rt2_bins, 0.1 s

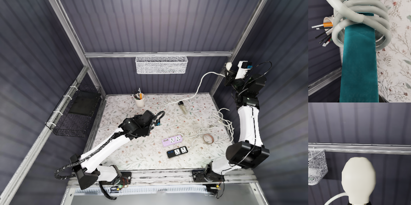R 481 -405 490, 99 16 5, 16 -99 -3, 10. L 282 133 278, 71 10 -70, -71 2 -71, 30. Camera -86 49 912, 63 -1 -78, -2 -100 -1

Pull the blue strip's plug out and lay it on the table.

0 127 117 107 126 141 122 255 129 128 133 112 111 136 255
